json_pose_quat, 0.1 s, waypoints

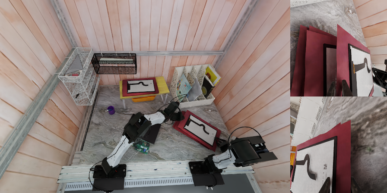R 164 -442 41, 88 11 -46, -35 -51 -79, 28. L 330 -224 74, 11 -84 -53, -39 -53 75, 10. Camera -104 103 896, 62 -4 -78, -4 -100 2
{"right": {"position": [0.164, -0.442, 0.041], "rotation": [0.297, -0.756, 0.398, -0.428], "gripper": 0.028}, "left": {"position": [0.330, -0.224, 0.074], "rotation": [0.460, 0.863, -0.151, 0.145], "gripper": 0.010}}

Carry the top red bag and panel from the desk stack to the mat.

{"right": {"position": [0.163, -0.445, 0.040], "rotation": [0.293, -0.752, 0.404, -0.430], "gripper": 0.023}, "left": {"position": [0.330, -0.220, 0.061], "rotation": [0.445, 0.874, -0.140, 0.139], "gripper": 0.008}}
